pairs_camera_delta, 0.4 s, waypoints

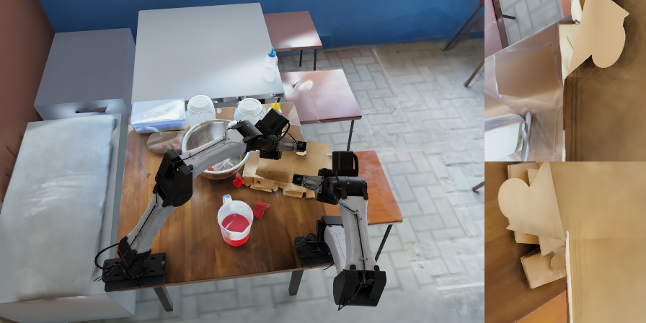R 249 80 1126, -17 5 98, 22 -97 9, 1. L 128 -53 1185, 43 6 90, -14 99 0, 2. Camera 1111, 0 -56 -83

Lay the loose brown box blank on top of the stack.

R: position x=+5 y=+8 z=+65 rotation rx=+7.1 ry=-7.3 rz=-9.0 grip=-1 | L: position x=-14 y=+40 z=+91 rotation rx=-2.2 ry=-8.7 rz=-1.4 grip=-2
